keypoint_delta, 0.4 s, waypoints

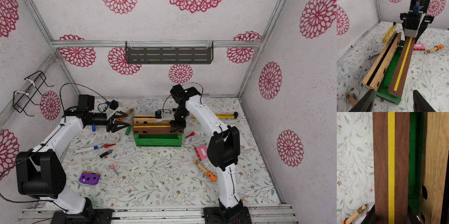R 20 711 487, -30 95 -1, 2 2 100, 34. L -209 645 487, 87 42 27, 29 1 -96, 57. Camera 881, -1 77 64, 100 1 0

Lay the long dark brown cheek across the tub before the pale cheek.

R499500505491497538490495470 L500500500501500496499500504
